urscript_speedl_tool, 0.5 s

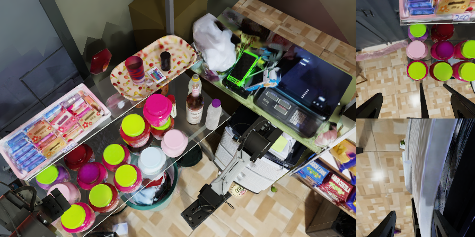R 364 1277 453, 10 99 13, 60 -17 78, 52. L -390 824 124, -32 87 37, 76 1 65, 92. Camera 1231, 0 89 45, 100 0 0

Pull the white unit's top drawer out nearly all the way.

speedl(in_tool([-0.001, -0.044, -0.012, 0.05, -0.01, 0.00]), a=5) # right
rq_move(113) # right
speedl(in_tool([0.000, 0.000, 0.000, 0.00, 0.00, 0.00]), a=5) # left
rq_move(0) # left
